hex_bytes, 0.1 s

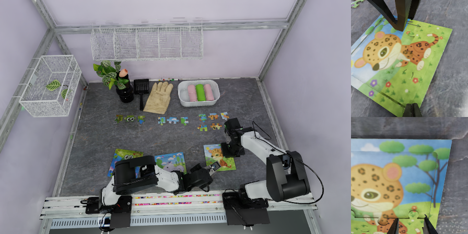R 263 933 365, -3 100 6, 100 2 8, 22. L 167 952 290, 65 58 50, 52 14 -84, 0. Camera 970, 0 85 53, 100 0 0

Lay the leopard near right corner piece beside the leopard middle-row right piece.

80B7FF800800800800C047FA801804800800800FFF
